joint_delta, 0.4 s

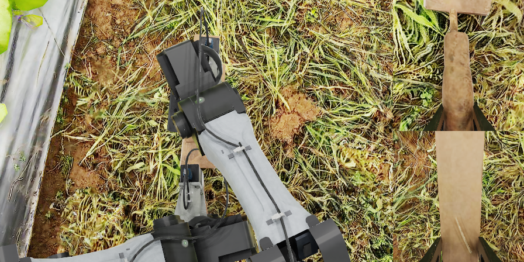R joints 32 96 68 -48 6 29, 306 -7 83, 26 5 -96, 4 -100 -4, 44. L joints -69 78 38 -40 -12 -76, 120 -26 30, 26 -8 -96, 14 -98 12, 32. Camera 61 -30 1044, 22 3 -98, 12 -99 0

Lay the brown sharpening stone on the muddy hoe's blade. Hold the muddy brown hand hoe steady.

R506537454541511514456 L500500500500500500486
